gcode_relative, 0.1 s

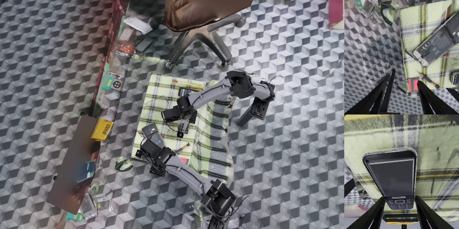R 339 -56 17, 2 -16 -99, 99 16 -1, 64. L 355 221 94, 12 2 -99, 8 -100 -1, 67. Camera 249 327 1296, 12 -27 -95, -92 -40 0

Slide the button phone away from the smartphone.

T1 G91 G1 X0.5 Y0.6 Z-0.2 A0.7 B0.2 C-2.9 S62.3
T2 G91 G1 X0.0 Y0.0 Z0.0 A0.0 B0.0 C0.0 S92.0
